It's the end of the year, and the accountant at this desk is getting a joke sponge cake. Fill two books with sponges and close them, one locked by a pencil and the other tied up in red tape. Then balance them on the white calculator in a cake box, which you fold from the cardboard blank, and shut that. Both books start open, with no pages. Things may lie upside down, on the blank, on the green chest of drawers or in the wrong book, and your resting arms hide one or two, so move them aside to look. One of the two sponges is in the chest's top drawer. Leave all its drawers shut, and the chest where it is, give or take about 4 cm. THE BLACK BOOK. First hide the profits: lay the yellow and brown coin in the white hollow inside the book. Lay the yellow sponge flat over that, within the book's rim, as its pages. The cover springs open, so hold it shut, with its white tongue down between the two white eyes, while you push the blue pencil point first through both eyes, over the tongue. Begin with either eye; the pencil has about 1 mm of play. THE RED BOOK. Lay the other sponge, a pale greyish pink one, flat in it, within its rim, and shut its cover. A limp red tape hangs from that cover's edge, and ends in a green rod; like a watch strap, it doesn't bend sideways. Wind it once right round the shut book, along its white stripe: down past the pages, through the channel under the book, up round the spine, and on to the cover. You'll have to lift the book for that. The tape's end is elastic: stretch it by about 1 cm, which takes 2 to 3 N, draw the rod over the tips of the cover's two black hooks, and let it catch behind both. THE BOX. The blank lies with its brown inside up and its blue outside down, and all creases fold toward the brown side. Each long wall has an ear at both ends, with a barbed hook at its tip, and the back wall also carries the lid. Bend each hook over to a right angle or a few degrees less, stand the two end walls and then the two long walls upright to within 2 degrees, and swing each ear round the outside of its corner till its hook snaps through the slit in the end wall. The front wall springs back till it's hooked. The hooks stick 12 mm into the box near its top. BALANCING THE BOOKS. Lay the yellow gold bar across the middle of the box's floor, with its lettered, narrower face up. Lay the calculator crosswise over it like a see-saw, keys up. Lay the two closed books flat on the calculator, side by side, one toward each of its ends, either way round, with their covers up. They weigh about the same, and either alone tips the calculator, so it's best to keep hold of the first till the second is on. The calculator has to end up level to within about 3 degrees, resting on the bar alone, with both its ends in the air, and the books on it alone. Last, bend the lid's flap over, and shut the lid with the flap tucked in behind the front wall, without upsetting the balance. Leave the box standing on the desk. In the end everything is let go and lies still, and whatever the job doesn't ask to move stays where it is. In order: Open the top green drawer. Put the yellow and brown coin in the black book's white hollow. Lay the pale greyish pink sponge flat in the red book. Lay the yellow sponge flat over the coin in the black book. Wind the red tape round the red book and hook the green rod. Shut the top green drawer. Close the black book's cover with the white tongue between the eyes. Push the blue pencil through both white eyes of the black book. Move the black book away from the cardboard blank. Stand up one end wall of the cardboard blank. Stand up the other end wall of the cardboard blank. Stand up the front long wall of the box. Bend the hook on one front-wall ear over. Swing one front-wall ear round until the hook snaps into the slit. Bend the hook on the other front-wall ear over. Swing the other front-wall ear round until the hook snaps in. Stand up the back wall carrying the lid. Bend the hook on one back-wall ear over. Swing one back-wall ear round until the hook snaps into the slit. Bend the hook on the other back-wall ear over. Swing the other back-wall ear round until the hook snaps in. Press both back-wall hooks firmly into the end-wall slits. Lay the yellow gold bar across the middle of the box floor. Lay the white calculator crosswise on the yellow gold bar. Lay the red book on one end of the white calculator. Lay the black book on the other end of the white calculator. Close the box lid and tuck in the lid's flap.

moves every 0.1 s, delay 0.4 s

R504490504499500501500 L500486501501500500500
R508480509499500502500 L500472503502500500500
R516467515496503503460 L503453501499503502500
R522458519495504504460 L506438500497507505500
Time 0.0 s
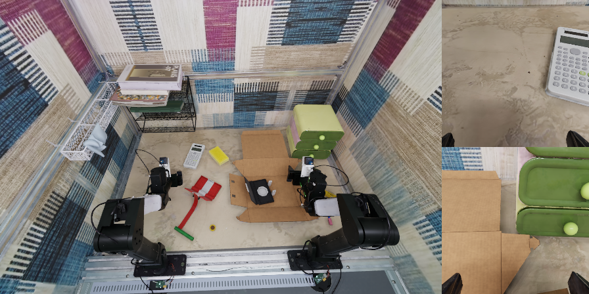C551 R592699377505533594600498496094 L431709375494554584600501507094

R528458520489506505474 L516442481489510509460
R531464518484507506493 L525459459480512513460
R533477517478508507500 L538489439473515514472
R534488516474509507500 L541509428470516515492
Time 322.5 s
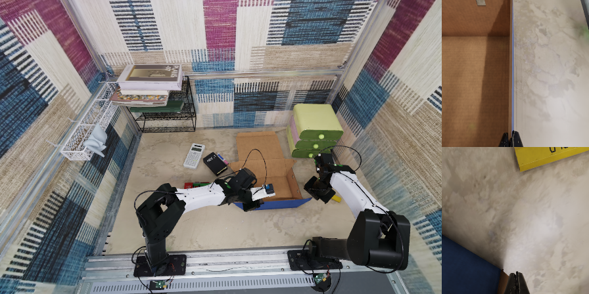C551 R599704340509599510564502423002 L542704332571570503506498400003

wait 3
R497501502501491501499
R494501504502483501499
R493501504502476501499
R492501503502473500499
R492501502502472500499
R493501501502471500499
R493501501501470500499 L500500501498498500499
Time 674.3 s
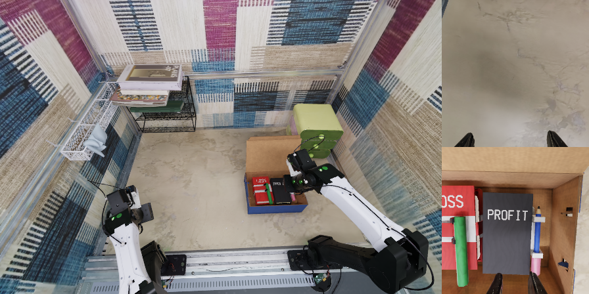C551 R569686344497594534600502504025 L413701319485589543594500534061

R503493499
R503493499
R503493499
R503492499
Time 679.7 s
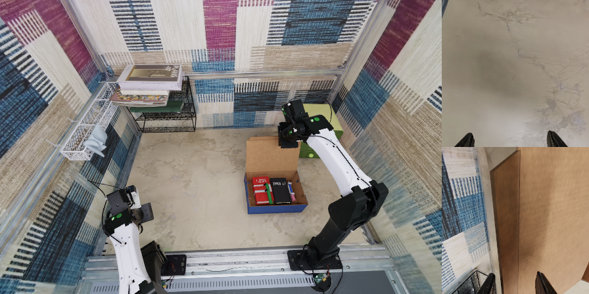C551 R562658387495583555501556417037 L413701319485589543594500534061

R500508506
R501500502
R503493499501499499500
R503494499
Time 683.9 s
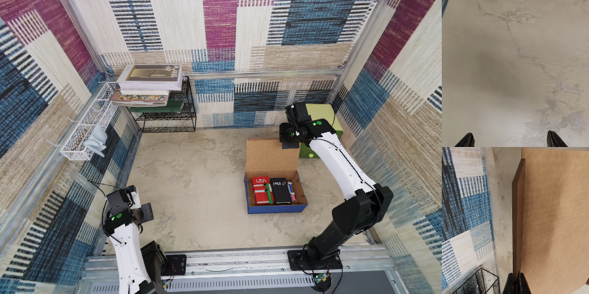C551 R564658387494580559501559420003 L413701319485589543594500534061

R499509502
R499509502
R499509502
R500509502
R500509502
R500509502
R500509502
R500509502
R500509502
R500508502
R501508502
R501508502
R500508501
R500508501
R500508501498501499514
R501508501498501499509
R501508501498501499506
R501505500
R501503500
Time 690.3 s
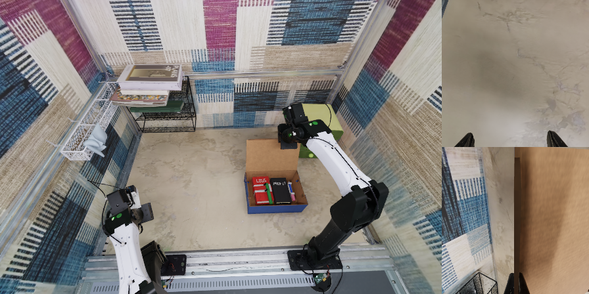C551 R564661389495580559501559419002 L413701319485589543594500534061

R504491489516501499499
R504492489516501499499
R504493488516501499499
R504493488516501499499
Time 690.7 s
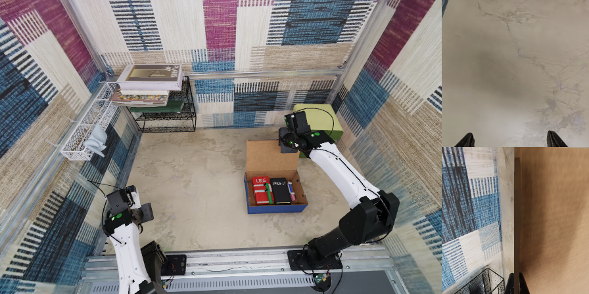C551 R564660387494571570501570429002 L413701319485589543594500534061

R505493489516501499499
R505494489516501500499
R504494490516501500499
R503495489516501500499
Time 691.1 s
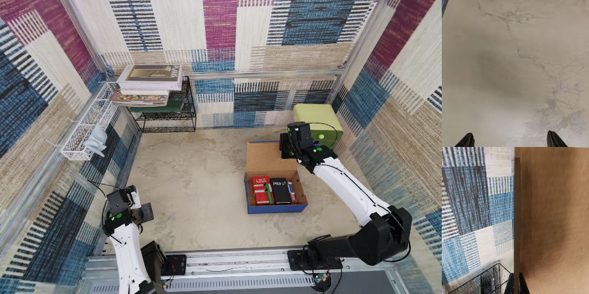C551 R564659384494559581501581441002 L413701319485589543594500534061

R503495490515501500499
R504495490515502500499
R505495490515502500499
R505496489515502500499
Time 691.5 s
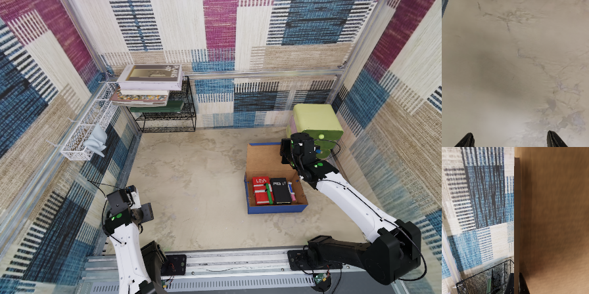C551 R564658380494544589500590456002 L413701319485589543594500534061

R505496489514502500499
R505496490514502500499
R505496490513502500499
R505497490513502500499
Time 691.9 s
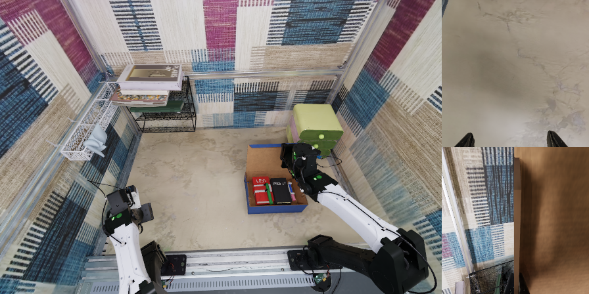C551 R564657378493530595500595470002 L413701319485589543594500534061

R505497490513502500499
R505498490512502500499
R505498491512502500499
R505502492511502500499
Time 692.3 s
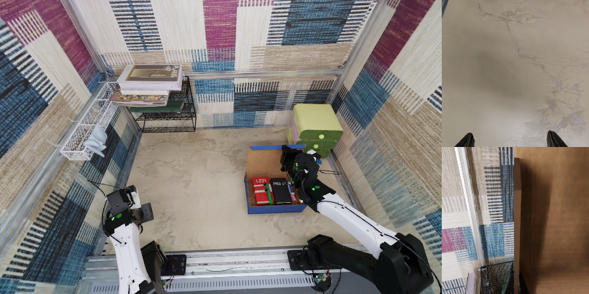C551 R564657375493516598500599484002 L413701319485589543594500534061

R504505493510502500499
R503507494509502499499
R502509495507502499499
R503509494507502499499
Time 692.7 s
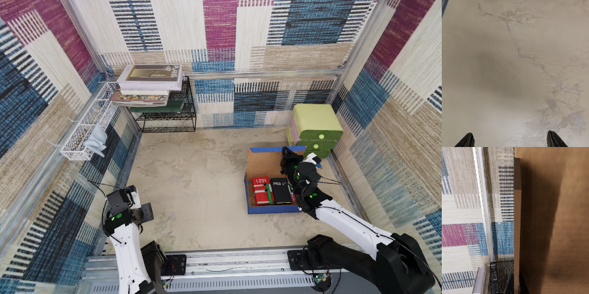C551 R564657373493504600499600496002 L413701319485589543594500534061

R504509493507502499499
R504509493507502499499
R504509493506502499499
R503509493506502499499
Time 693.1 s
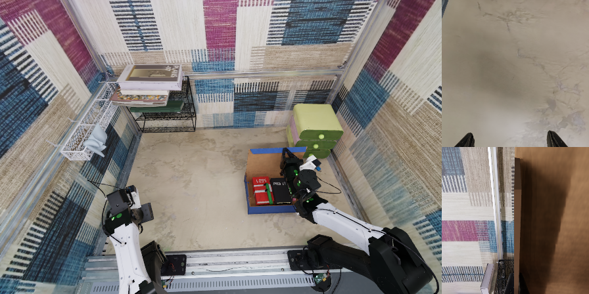C551 R564657371493492599499600508002 L413701319485589543594500534061

R503508493506501499499
R503508493506501500499
R502508493506501499499
R501508494503500499499
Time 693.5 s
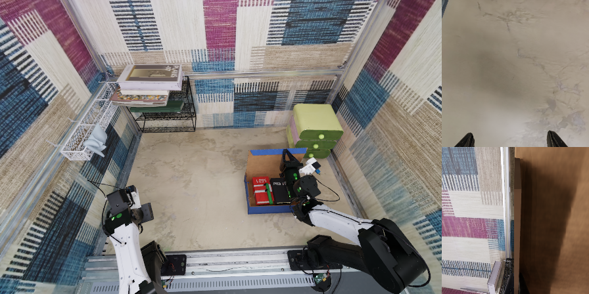C551 R564657370493482598498598518002 L413701319485589543594500534061

R502507496
R502504498499500500499
R501500499500499501499
hold
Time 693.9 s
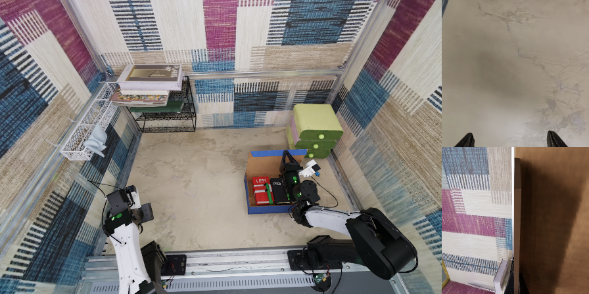C551 R564657368493474596498596526002 L413701319485589543594500534061

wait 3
R500500499499499501515
R501500499499500501515
R500500499500500500511
R500494498
R500494498
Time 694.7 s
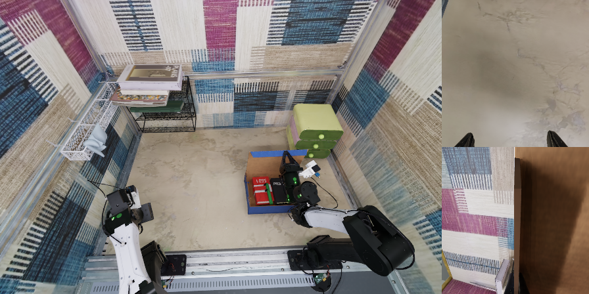C551 R564657368493473596498596527004 L413701319485589543594500534061

R500494498
R502498491499500500500
R503502484495501500500
R503504481493501500500
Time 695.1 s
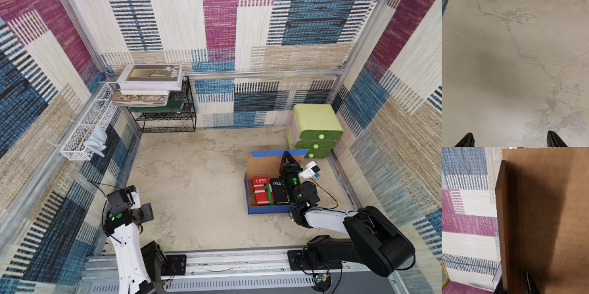C551 R564659368493475597498597525016 L413701319485589543594500534061

R501505482493501500500
R498507486492500499500
R498508488491500498500
R498498492493500499500
R497490495495500499500
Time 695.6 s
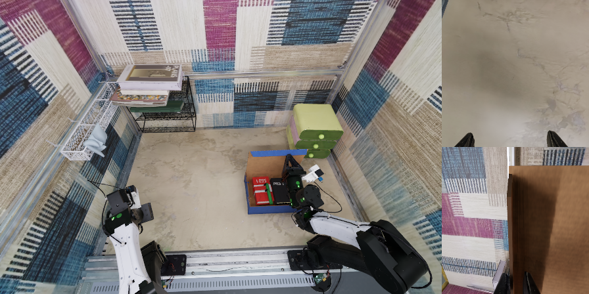C551 R567659363495478598497598522016 L413701319485589543594500534061

R496488498495499499500
R496483500495499500500
R496482499495499500500
R496483499494499500500
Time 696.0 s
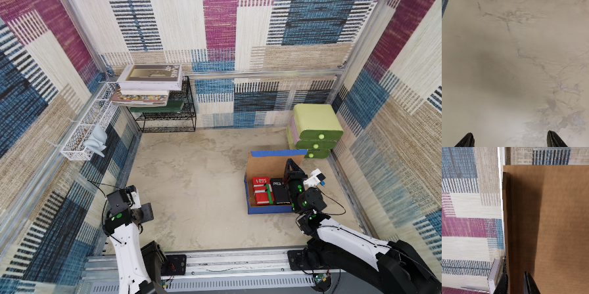C551 R567661359495486599498599513016 L413701319485589543594500534061

R496485499494499500500
R497485499493499500500
R497484499493499500500
R497482498493498500500
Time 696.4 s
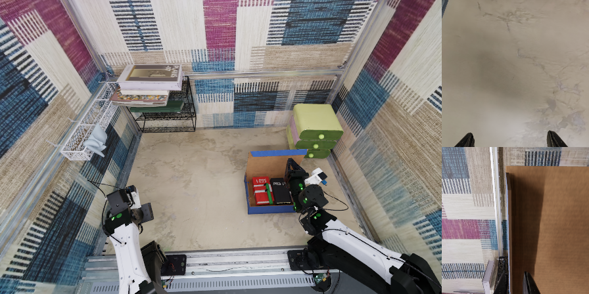C551 R567659359495494600499600506016 L413701319485589543594500534061

R496482498493498500500
R496483498492497500500
R494485499491497499500
R493486499490496499500
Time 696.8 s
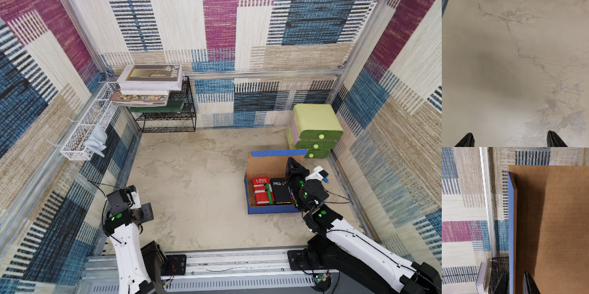C551 R567658359495503600500600497016 L413701319485589543594500534061

R492490501488496499500
R491493502487495499500
R493492503487496499500
R495491502487497499500
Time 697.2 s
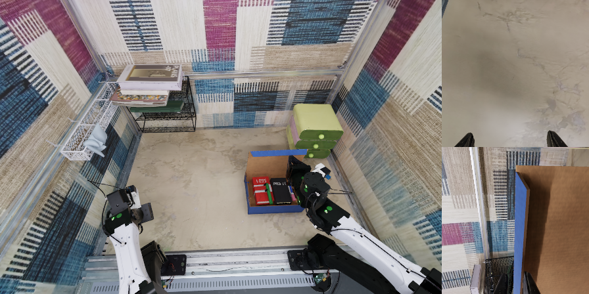C551 R567655359495514599501599486016 L413701319485589543594500534061

R497488503487498499500
R498485503487498500500
R497485507486498500500
R496489509485498500500
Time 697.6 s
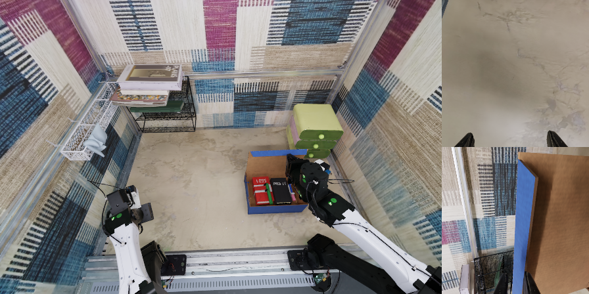C551 R565655360493529596504596472016 L413701319485589543594500534061

R495493512484497499493
R495495514484497499493
R495495516484497500488
R495495517485497500492
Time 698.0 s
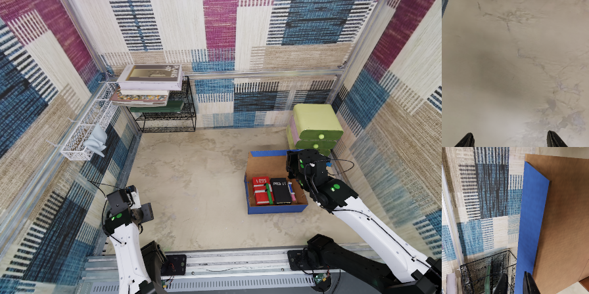C551 R565652363494544590505590457016 L413701319485589543594500534061

R495495516486497500500
R495495515487497500500
R494495514487497500500
R495495514487497499500
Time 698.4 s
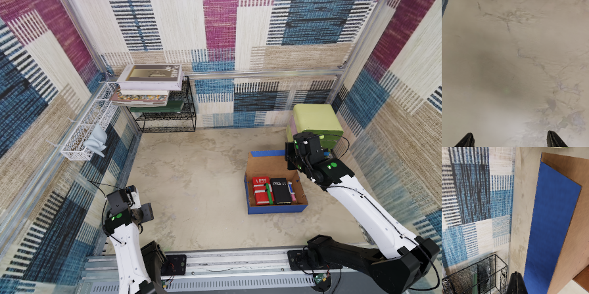C551 R564653369495560580507580441000 L413701319485589543594500534061

R495500512486496499500
R496505510484496499500
R497515501481496498500
R497523493479496498500
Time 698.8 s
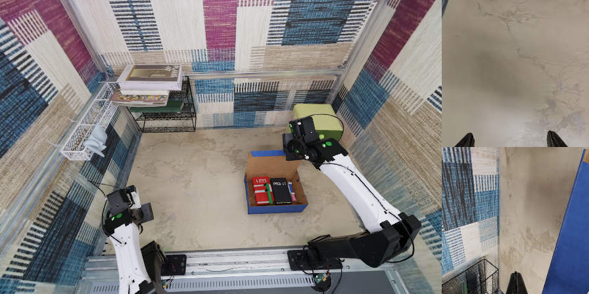C551 R564653375495572569508570429000 L413701319485589543594500534061

R499516475486497498500
R500505463493497498500
R502496459
R502492458501498499500
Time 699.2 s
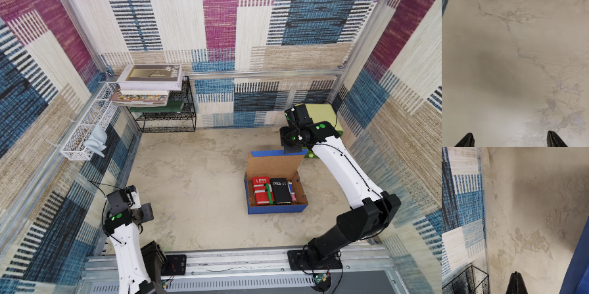C551 R563657380496583556508556417000 L413701319485589543594500534061

R503496459500499497500
R504502461498500496500
R504508462496500496500
R504511461495500497500
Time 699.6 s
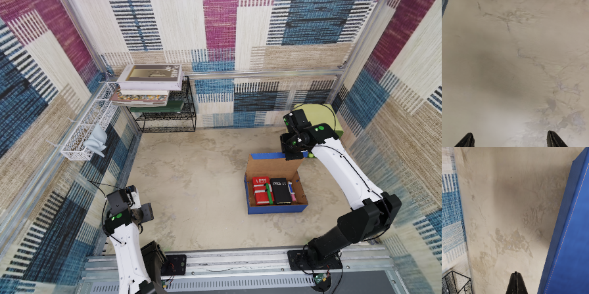C551 R564661371496588548509548413000 L413701319485589543594500534061

R504514460495499497500
R504516459494499497500
R504518462494499497500
R504519465495499497500
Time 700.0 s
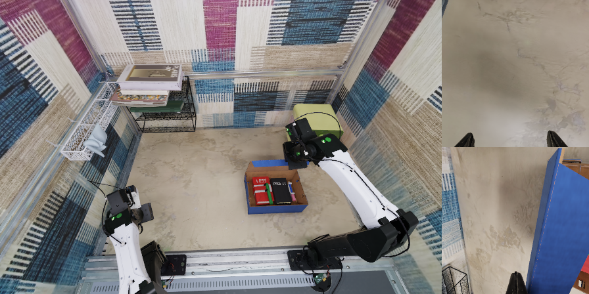C551 R565661362497587549509549413000 L413701319485589543594500534061

R503521468496499498500
R502522471497499498500
R501521476497499498500
R501520479497499498500
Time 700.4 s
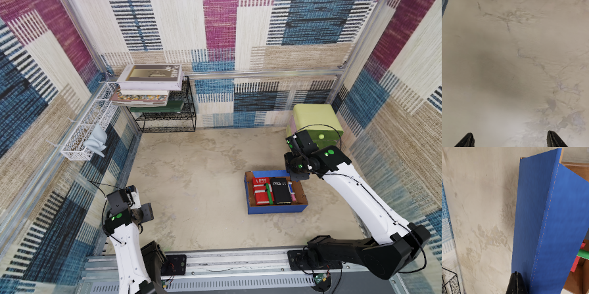C551 R565665352497588547509547412000 L413701319485589543594500534061

R501521481496499498500
R501521481496499498500
R501521483496499498500
R501521484497499498500
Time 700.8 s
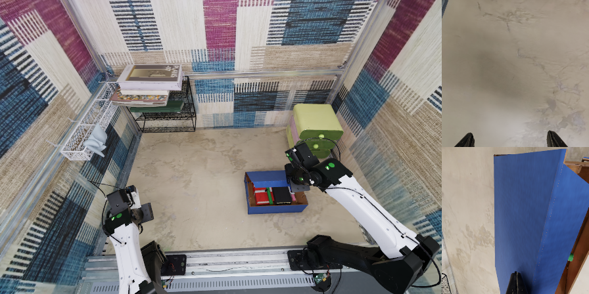C551 R565672344497589546509546412000 L413701319485589543594500534061

R501521485497499498500
R501519487497498498500
R501516489497498498500
R501514490498498498500
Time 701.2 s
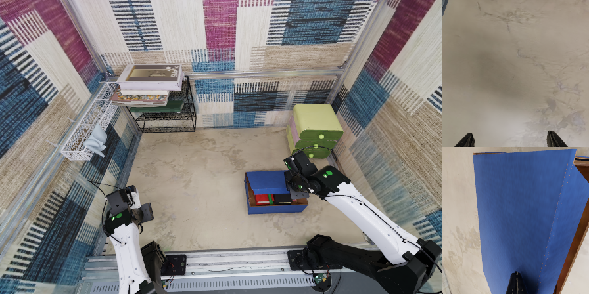C551 R566677340497590544509545411000 L413701319485589543594500534061

R501513490498498498500
R501512491498498498500
R501513491498498498500
R501512491497498498500
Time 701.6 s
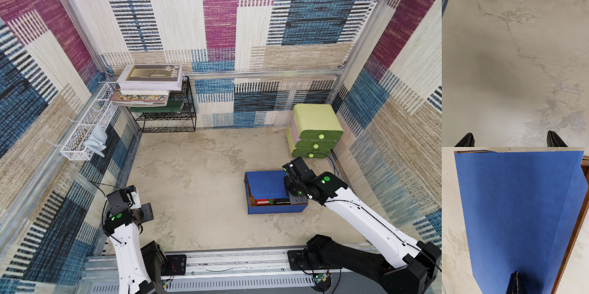C551 R566682338497590544509544411000 L413701319485589543594500534061

R501509492497498498500
R501506493497498497500
R500505493496498498500
R499505492495497498500
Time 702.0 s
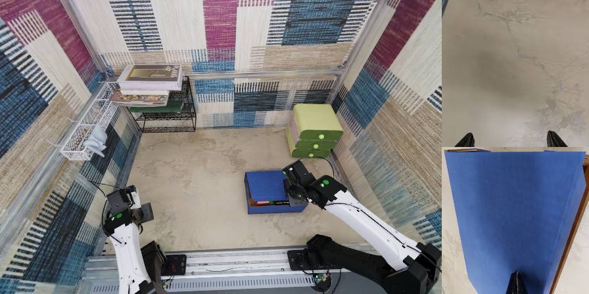C551 R566685337497590544508544411000 L413701319485589543594500534061

R499505492495497498500
R499505492495497498500
R499505492495497498500
R499505492495497498500
R499504492496497498500
R499503493497497499500
R499503493497497499500
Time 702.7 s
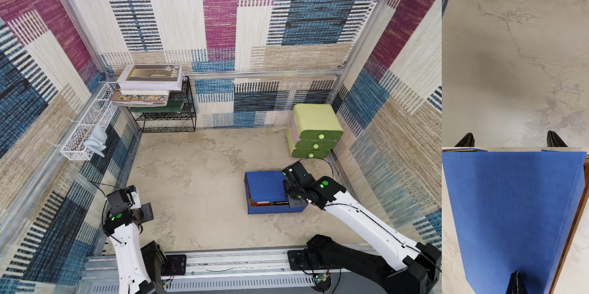C551 R566686337497590544508544411000 L413701319485589543594500534061

R499503493497497499500
R499503493497497499500
R499503493497497499500
R499503493497497499500
R500502494497498499500
R501502495497498499500
R501501496
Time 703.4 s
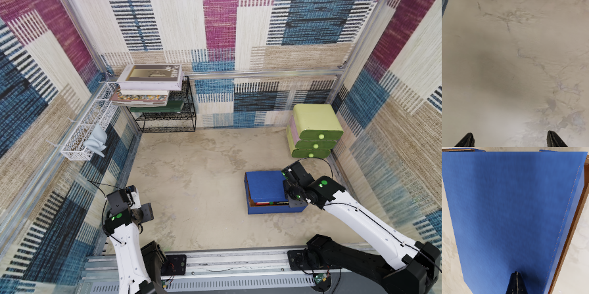C551 R566686336497590543509543410000 L413701319485589543594500534061

R501501496
R502501497
R502501497
R502501497
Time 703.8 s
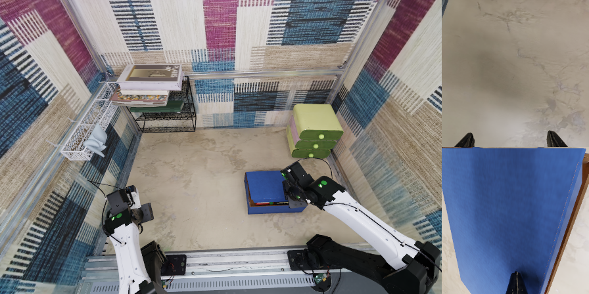C551 R565687336497591542510542410000 L413701319485589543594500534061

R501501497
R501501497
R501501497
R502501497
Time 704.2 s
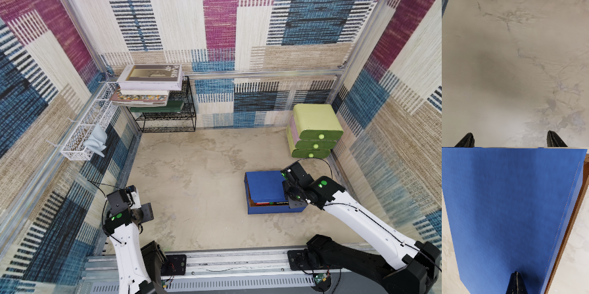C551 R565687336497591542511542410000 L413701319485589543594500534061

R502501497
hold
hold
hold
hold
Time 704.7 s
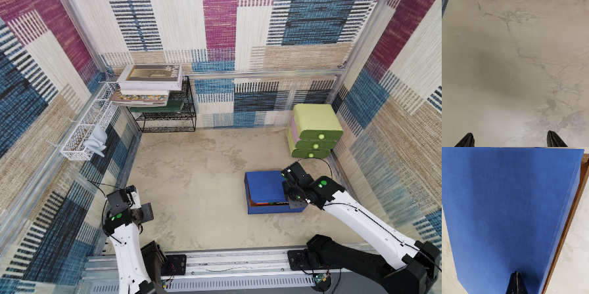C551 R565687335497591540512541409000 L413701319485589543594500534061

hold
R500504500501501500500
R500510499
R500514498502501500500
R501517498502502500500
R501516499503502500500
R500515501504503501500
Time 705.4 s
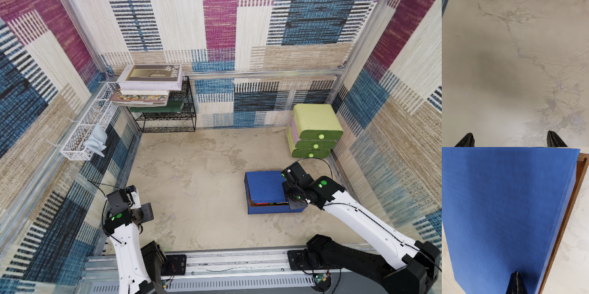C551 R565687334497592540512540409000 L413701319485589543594500534061

R500511502504502501500
R500510502503502500500
R500508503503502500500
R500509503503502500500
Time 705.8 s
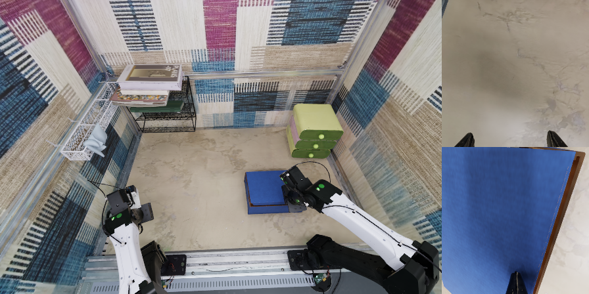C551 R566692333497592539513539409000 L413701319485589543594500534061

R500511503503502500500
R500511503503502500500
R500511503503502500500
R500507503503502500500
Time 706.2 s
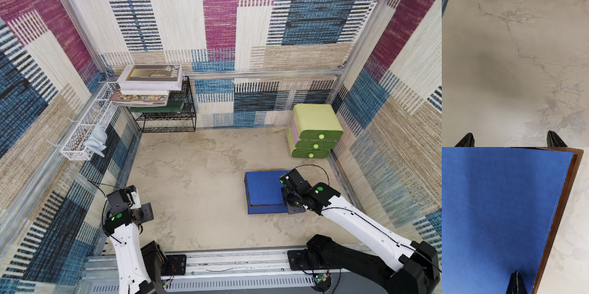C551 R566695332497592539513539409000 L413701319485589543594500534061

R500505503503503500500
R500504503503503500500
R500504503503502500500
R500504503
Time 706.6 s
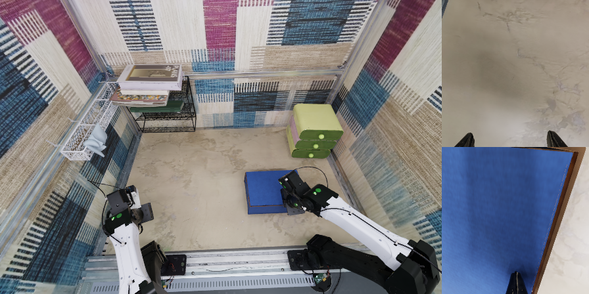C551 R566697332497592539513539409000 L413701319485589543594500534061

R500504502501501500500
R500504502
R500504502
R500504502
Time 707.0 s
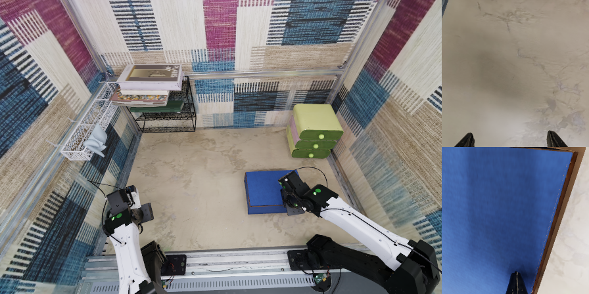C551 R566697332497592540513540409000 L413701319485589543594500534061

R500504502
R500503502
R500503502
R500503502
R500503502
R500503502
R500503502
R500502502
R500502502
R500502502
R500496502
R500490502
R500486502
R500482502
R502477503
R501472506504500503500
R509469510506500505516
R518468511507500505516
R526468511508499504527
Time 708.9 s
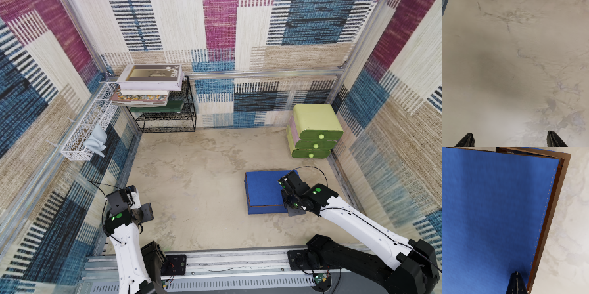C551 R567697331499593536514536408000 L413701319485589543594500534061

R526468511508497503516
R525469511508495502517
R521471511508494502509
R515472512509493502505
